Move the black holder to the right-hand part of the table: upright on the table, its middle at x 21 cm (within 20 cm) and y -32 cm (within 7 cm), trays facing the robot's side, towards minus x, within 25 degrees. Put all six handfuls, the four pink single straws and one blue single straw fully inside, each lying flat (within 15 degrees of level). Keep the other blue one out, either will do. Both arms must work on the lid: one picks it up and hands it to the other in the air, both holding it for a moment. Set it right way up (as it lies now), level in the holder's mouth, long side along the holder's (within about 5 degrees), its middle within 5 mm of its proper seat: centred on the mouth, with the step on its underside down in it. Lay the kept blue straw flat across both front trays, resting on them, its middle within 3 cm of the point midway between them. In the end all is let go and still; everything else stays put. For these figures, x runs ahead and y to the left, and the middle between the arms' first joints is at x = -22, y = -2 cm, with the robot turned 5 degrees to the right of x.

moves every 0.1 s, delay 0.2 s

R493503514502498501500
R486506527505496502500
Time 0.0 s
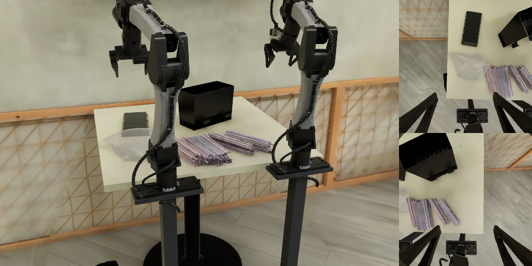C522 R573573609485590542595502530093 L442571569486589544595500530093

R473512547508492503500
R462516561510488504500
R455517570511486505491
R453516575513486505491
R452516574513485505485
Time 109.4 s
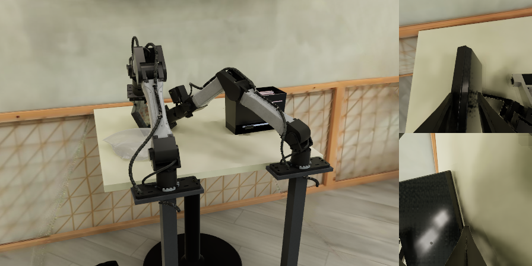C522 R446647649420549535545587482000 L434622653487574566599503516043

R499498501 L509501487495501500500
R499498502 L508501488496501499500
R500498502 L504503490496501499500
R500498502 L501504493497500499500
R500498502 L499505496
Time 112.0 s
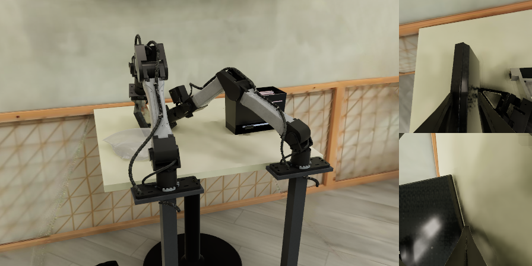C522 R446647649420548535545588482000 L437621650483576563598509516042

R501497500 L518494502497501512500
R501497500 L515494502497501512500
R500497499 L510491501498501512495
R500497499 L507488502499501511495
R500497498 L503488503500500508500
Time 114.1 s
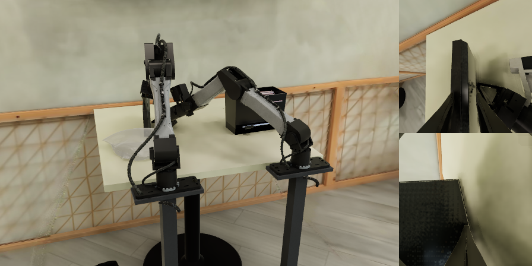C522 R446644650419546535543589483000 L444620649469576557595530512038

R502505500 L498491506504500501500
R501505500 L499492504503500501500
R501504500 L499494503
R501504501 L499495501
R501504501 L499496501
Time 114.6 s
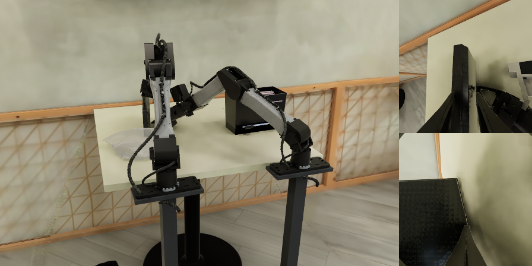C522 R446645650419547535544588483000 L444619651468574560594530513038

R501504501 L499497500
R501503501 L499497500
R501503501 L500499499
R501503501
R501503501
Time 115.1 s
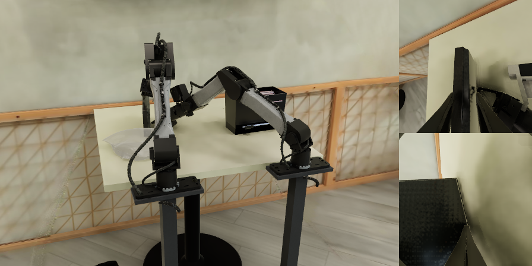C522 R446645650419547535544588483000 L444618651468573560594531513038

R504500501500500501500 L498499497500500499540
R506496502501500501500 L496498496500501499540
R510495501 L495497492500501497523
R512488501503500503500 L494499489500501496500
R516487498 L493503486499501492500
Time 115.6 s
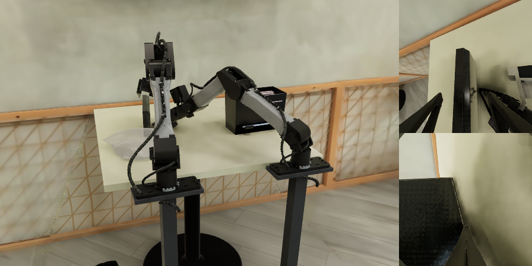C522 R446647649419548535544588483000 L444616651468572562594531513078

R520487498 L495508485499501489500
R520487500 L500513489499502484500
R520487501500500500500 L505517491499502481500
R516489501 L506518495500502478500
R513491500499501499500 L506518496501502477500
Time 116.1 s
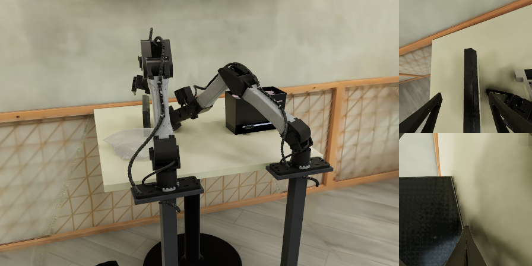C522 R452646647419547535543589483000 L440613648475573564597521513079

R508491501 L506521497501501481500
R507491501 L505524498500501484500
R506491502 L508530499499501489500
R506490501 L509534500498501493500
R506490501 L507540498497501495500
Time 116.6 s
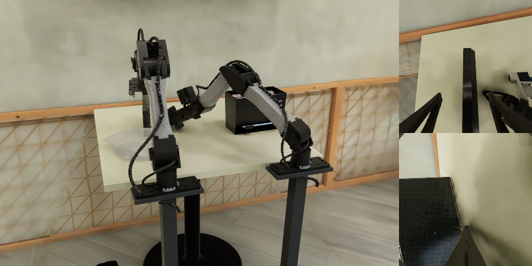C522 R453647646419547535544588483000 L440614649488573567599505513079

R506490501 L507543498496500496500
R504490502 L506542496495500495490
R502490503 L505541495494500495490
R500489503 L505539495494500495482
R498489502 L505537495494500495488
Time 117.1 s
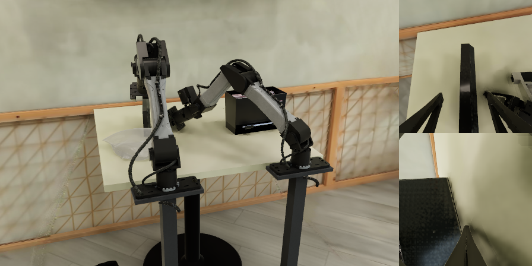C522 R455647646420549534546587481000 L440618648488573568599504513070

R497489502502499502500 L505536495494500495494
R497491501502499502500 L505535495494500495500
R497494501 L505535495494500495500
R497496501 L505535495494500495500
R498491497 L504531495494500496460
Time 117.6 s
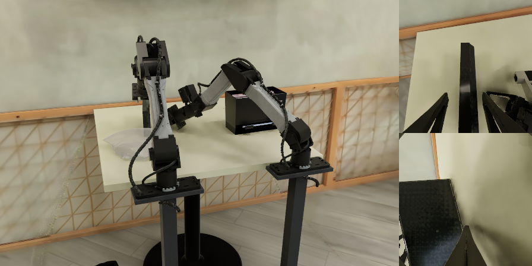C522 R456645646420549535545587481000 L440620648488573568599504513058

R499487494502500502500 L503520497496500497460
R502480487 L502499498499500498461
R505477482 L501489497499500499470
R508473480502500503500 L503481496498500498470
R508471478502499504500 L504473495498500497470
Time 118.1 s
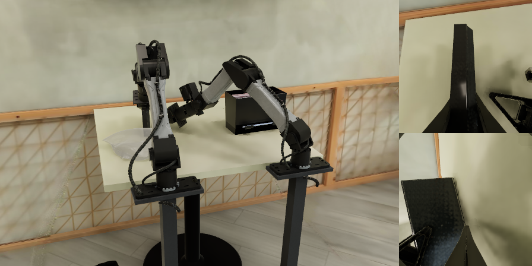C522 R458641644420548535545588481000 L441627647491576564599501513030

R512468479502498507500 L506464495499500495490
R515466481503497509500 L507456495502500493490
R520464482503496511514 L513453493504501485490
R523461484504495513507 L519450491507501478490
R527460487504495514509 L521442491510501470490
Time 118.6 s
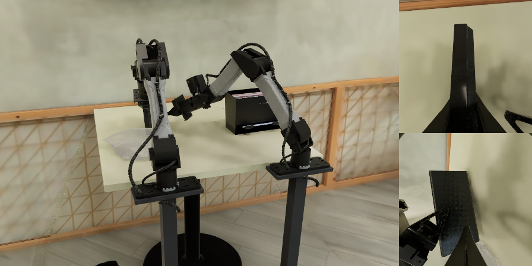C522 R464628635416542534539591485003 L444625645498580560599493513030

R530459489504495514500 L521435492513500466490
R529460487504494514512 L522435490514500464490
R528461485504493514509 L524439487514501463490
R528461484504493514513 L526442486513502462490
R528463484503493514509 L526442487514502462490
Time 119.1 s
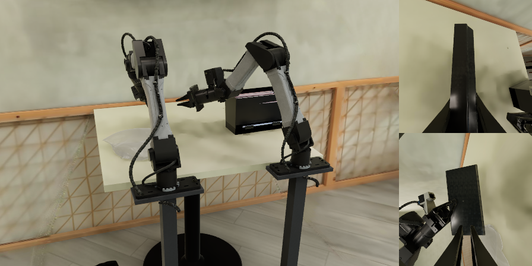C522 R477612630409527532525596491019 L450614640526571565587454515030

R529462484503493514513 L525439489515502463490
R529462484503493514509 L524435488516502463490
R529463484503493513513 L523431489517503464490
R529465484503493512508 L522429488518503464490
R523472487503495510512 L523432485517504465490
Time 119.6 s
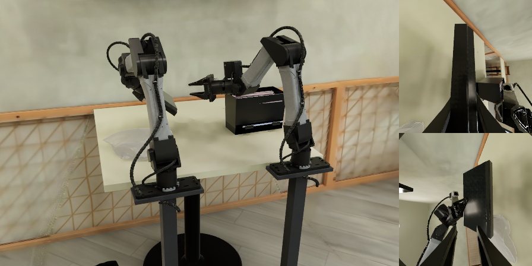C522 R491597625404510528509599496040 L458606635553547571554417515030

R518478491502496508509 L525435482516505466490
R505490496500497505513 L524439481515505468490
R496500501499498502508 L521442482515504469490
R491506502 L515450486514503479490
R490507504 L509457490513502488490
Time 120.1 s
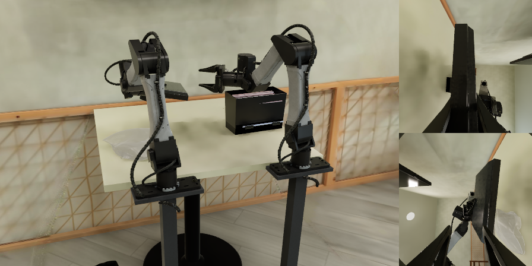C522 R498587623403500525500600501059 L465599628566516574510401512030

R491507505 L505462494513501496490
R491506504 L503469496511501500490
R492507504 L502474497509500502490
R492508504 L502477498508500502490
R493508504 L502480498507500503490
